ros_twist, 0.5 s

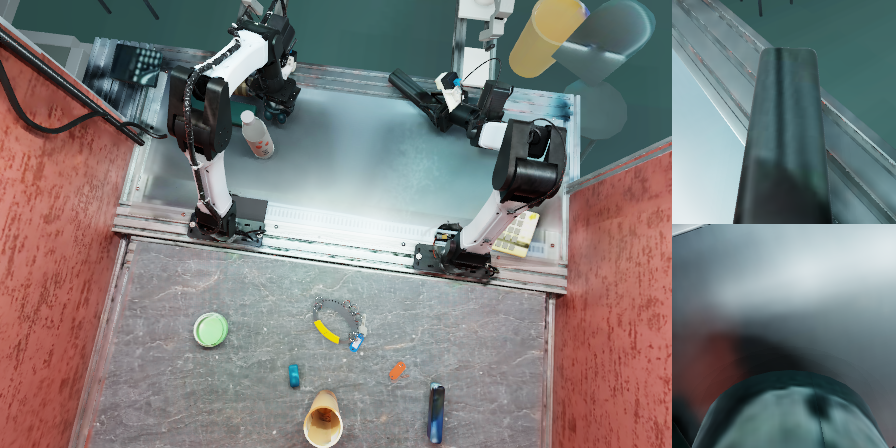R -365 -221 59, 3 -1 -100, 25 97 0, 76. L -431 196 55, -52 -73 -44, -81 58 -2, 42. Camera 123 11 949, -19 -3 -98, -14 99 0

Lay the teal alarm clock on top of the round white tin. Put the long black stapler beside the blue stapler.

right_twist: {linear: {x: -0.001, y: 0.000, z: -0.001}, angular: {x: 0.00, y: -0.01, z: -0.01}}
right_gripper: {position: 0.035}
left_twist: {linear: {x: -0.001, y: 0.001, z: 0.000}, angular: {x: -0.01, y: -0.01, z: 0.00}}
left_gripper: {position: 0.000}
